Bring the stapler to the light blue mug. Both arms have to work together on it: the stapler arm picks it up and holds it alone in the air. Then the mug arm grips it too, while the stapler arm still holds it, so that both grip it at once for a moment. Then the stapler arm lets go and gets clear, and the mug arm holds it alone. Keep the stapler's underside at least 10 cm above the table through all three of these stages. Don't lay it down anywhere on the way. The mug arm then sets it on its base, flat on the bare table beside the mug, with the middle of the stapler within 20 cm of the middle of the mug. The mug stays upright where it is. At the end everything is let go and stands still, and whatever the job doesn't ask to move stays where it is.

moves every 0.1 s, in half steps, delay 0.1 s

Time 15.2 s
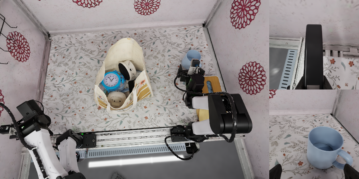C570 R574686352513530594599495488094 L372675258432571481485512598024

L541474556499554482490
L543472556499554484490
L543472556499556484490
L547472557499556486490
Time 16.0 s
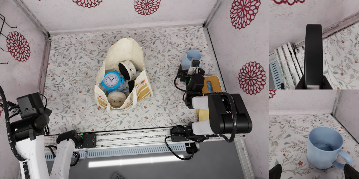C570 R574686352513530594599495488094 L383661277437575520541511590025

R476474503498484494468 L555472561499558490490
R462458504499476490483 L557472561500558492490
R452444507501468488500 L559470561502560492490
R443442509499464486500 L561468561502560494490
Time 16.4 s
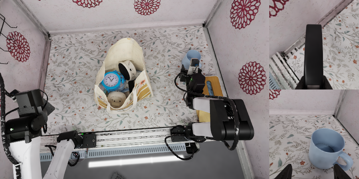C570 R572682352509530595599493493062 L389655285446576536565511575025

R440450507495460484500 L563466564504560494490
R436454502493460484500 L564462568506562496490
R436456502493458484500 L566462568508562496490
R436456500493458484500 L570458570510562497490
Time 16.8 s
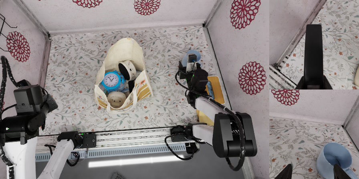C570 R565673353495529595599486510062 L397650293458577549583512554025

R436454498493458484500 L574454570512564497490
R434450494493458484500 L576452572512564497490
R434446492495458484500 L578450570514564497490
R436446490495458484500 L582450571514564499490
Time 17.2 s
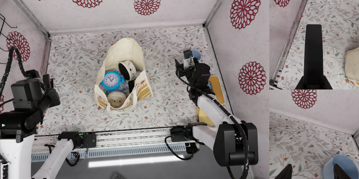C570 R557665354479532593594479528062 L405644301472576559595513529025

R437448488495458484500 L584448569516566499490
R437446486495458484500 L586446569516566499490
R437444484497458484500 L586444567518566497490
R439442483497458484500 L588442567518566497490
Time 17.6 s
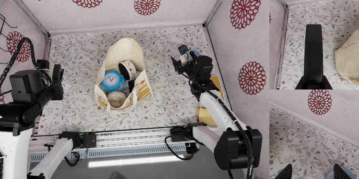C570 R549657354465535587585473545062 L414638309488574566599515501025

R439442481497458486500 L591442565518566497490
R439444479497456486500 L595444565520568497490
R439448477495456486500 L597446563520568497490
R437456477493456486500 L597444559522568497490
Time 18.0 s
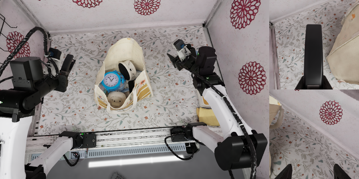C570 R542646353453537580574467559062 L424633319505573568595518474025

R437462477493458484500 L599444560522568497490
R439462475493458486500 L599446558522568497490
R441460473493458486500 L601450554522568497490
R443458473493458486500 L603454550522570497490
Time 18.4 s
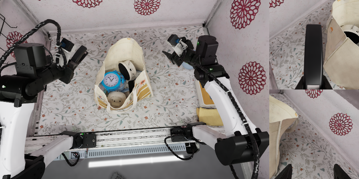C570 R533637352442541570559462572062 L435628327522571567583522450025

R442458471493456486500 L604456548522570495490
R442460469495456488500 L604458546522570495490
R442460467495456488500 L606460544524570495490
R442460465495456490500 L608464540524570493490
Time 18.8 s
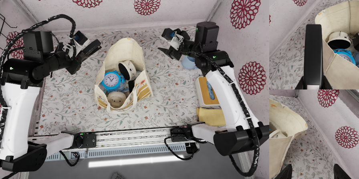C570 R526628351432545558542458581062 L446625335538569562565528429024

R442458465495456490500 L610466536524570493490
R442458463495456490500 L610468536524570493490
R444462461494458492500 L608468532525568491490
R460480464494468494500 L583472517519554489490
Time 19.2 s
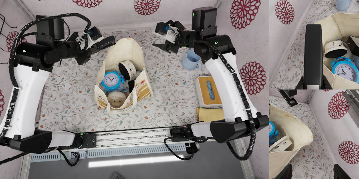C570 R517619350425548546523454586062 L459624343552566554542535416024

R466486464492470496500 L576476510517550489490
R470486468492472496500 L570476506515546489490
R467480472496472498500 L572476508515546489490
R471486472496476498500 L564484502509540488490
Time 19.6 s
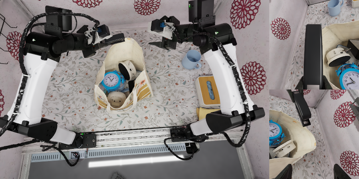C570 R512614348421550537511453587062 L468622348561563548525542413024

R476492471494480498500 L556490495507536488490
R479492473494482500500 L551488491505532488490
R481492477494484500500 L547486491505530488490
R481494477494484502500 L546486493503528486490
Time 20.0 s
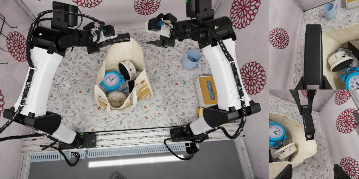C570 R510611347420551532504451587062 L473622350566562543514546412024

R481494479494484502500 L544490492503526486490
R481496479494486502500 L544492492501526486490
R483494479494486502500 L543490490501526488490
R485498481494488502500 L537486490501522486490
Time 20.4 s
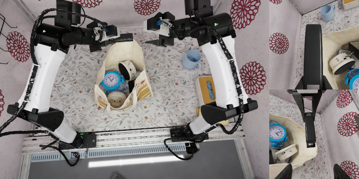C570 R508610346419551529500451587062 L475622351568561540509548413024

R489500483494490502500 L531488486499518486490
R491502483494492502500 L527490481497516486490
R491502485494492502500 L527490483497516486490
R491500485494492502500 L527490483497516486490
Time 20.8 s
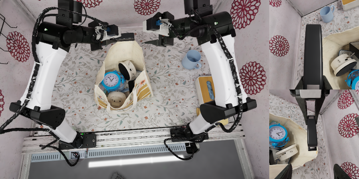C570 R508610345419551528499451587062 L476622352569561539507549413024

R491500485494492502500 L527490483497514486490
R493502488494494502500 L523492485497514488490
R496502492 L519494489499510490490
R498500496 L512496495498508492490
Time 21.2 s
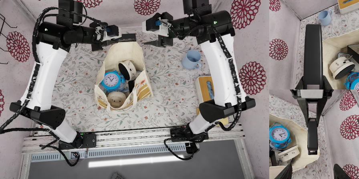C570 R507610344418551525497452588062 L478621350572559537505548412024

L508498498
L504500500
hold
L500502504
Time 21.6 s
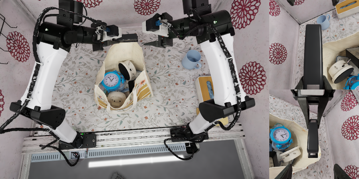C570 R506610343417551523496454589062 L480620349575557534504547412024

L498504502
hold
hold
hold
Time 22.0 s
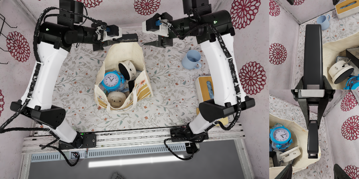C570 R506610343417551523496454589062 L480621350575557533504547412024

R482508503
R466516506
R467518508
R471520514
R477516521502508500500
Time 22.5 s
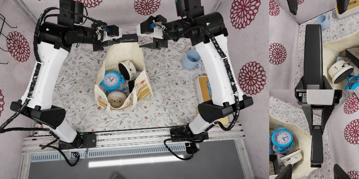C570 R501611342416551520493454589062 L480621350575557533503547412024

R475518521502508500500
R481514519502508498500
R485510519504508498500
R489510521504508498500
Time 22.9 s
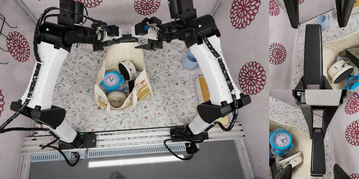C570 R497614343416551520493454589062 L480621350575557533503547412024

R487514521502508498500
R487518521500508498500
R487520521500508498500
R489518519500508498500
